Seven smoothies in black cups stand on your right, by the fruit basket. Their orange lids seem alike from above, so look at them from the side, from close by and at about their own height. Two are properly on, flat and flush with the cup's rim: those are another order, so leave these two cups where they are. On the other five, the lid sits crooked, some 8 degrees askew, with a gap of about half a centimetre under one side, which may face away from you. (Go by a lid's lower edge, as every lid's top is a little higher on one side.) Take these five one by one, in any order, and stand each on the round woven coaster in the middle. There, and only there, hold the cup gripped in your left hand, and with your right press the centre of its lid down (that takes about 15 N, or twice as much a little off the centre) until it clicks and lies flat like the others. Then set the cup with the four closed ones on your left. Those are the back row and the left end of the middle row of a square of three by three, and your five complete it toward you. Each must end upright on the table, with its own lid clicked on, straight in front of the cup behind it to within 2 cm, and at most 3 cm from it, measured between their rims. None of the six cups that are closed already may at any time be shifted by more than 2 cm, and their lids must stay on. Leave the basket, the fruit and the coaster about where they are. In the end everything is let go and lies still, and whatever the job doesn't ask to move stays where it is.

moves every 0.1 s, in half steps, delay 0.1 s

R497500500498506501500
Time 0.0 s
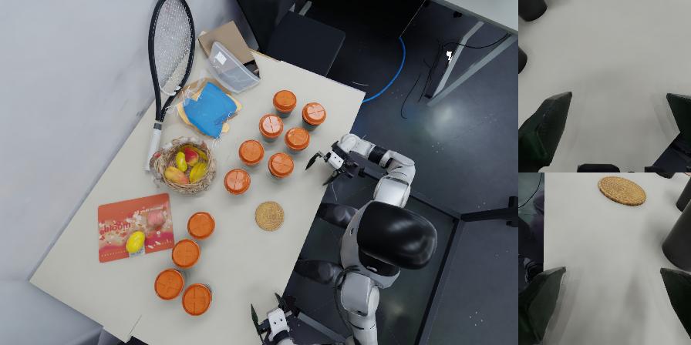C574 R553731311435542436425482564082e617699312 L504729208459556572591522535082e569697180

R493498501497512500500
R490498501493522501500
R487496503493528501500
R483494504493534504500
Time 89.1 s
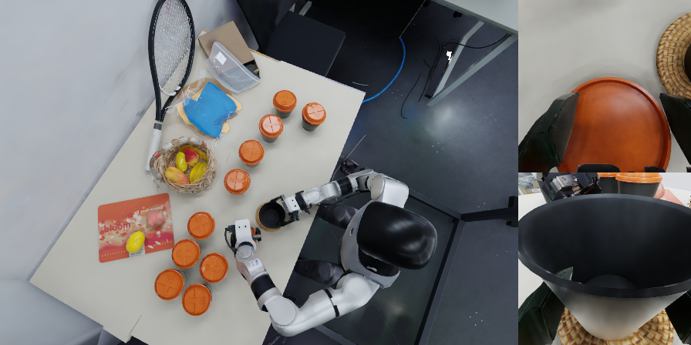C574 R509729274410517460460503592069e594714305 L488735265494583555599499512070e515670210

L486494524505498503500
L488494523507498505500
L488496520508498504500
L493498519508500504500
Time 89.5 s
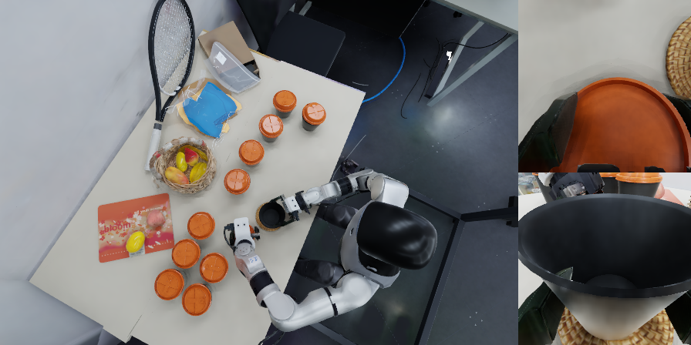C574 R509729274410517460460503592069e594714305 L487737266493584554599500513070e515671212

L494494518507500502500
L494494515507500502500
L496492514
L496492514
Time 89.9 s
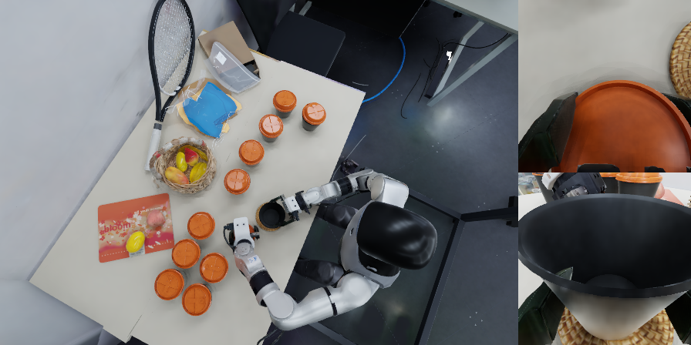C574 R509729274410517460460503592069e594714305 L487737267493583555599500513071e515672212

L497492513
L496490514
L496490514
L496490511
L496492511
L496492511
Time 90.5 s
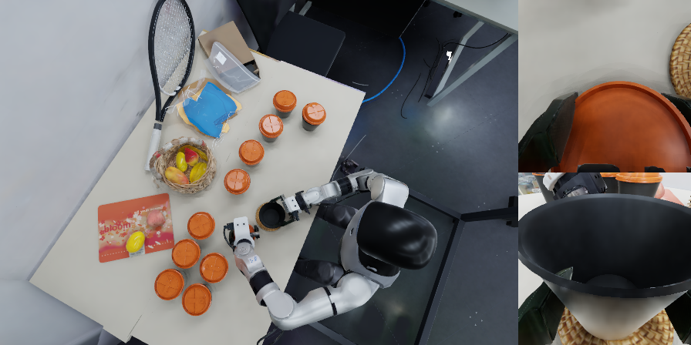C574 R509729274410517460460503592069e594714305 L487737267493583555599500513071e515672213

L496492508
L498492507
L497492505
L497494503
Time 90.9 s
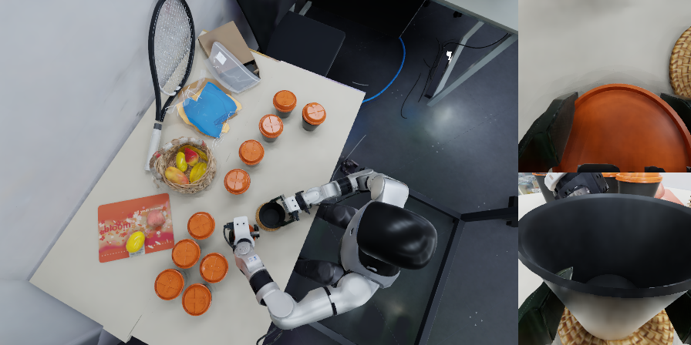C574 R509729274410517460460503592069e594714305 L487737268493582556599500513071e515672213

L497494503
L498496501
L498496501
hold
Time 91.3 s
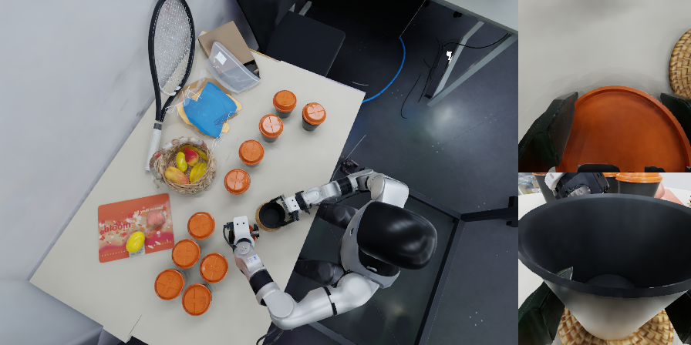C574 R509729274410517460460503592069e594714305 L486737268493582557599500513071e515672213

hold
hold
hold
hold
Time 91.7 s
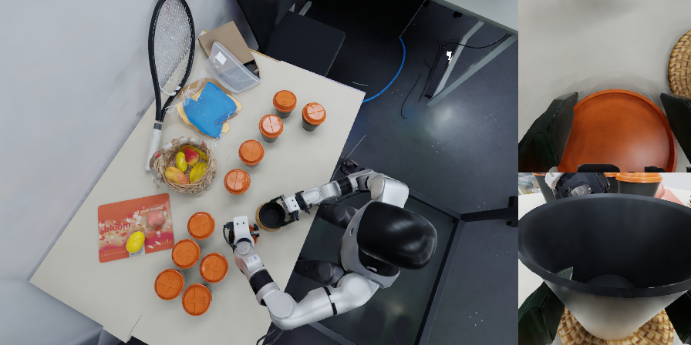C574 R509729274410517460460503592069e594714305 L486736268492582557599500513071e515672213

L501500492
L503500485
L508502472498498501500
L513504468
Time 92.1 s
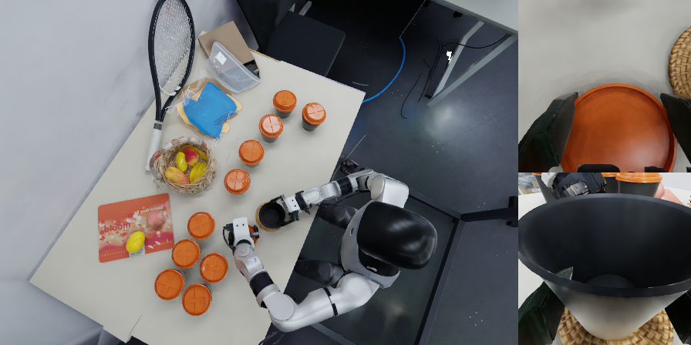C574 R509729274410517460460503592069e594714305 L486736266492582557599500514071e515672211

L521506459497498500500
L524508457499496498500
L531510453
L534510456499496498500
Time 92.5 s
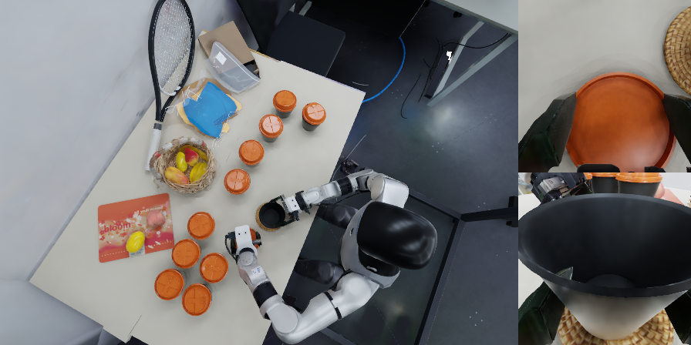C574 R509729274410517460460503592069e594714305 L488735260489581557598500518071e517670205

L538512458
L537512464499498498500
L532512473
L529512478499498498500
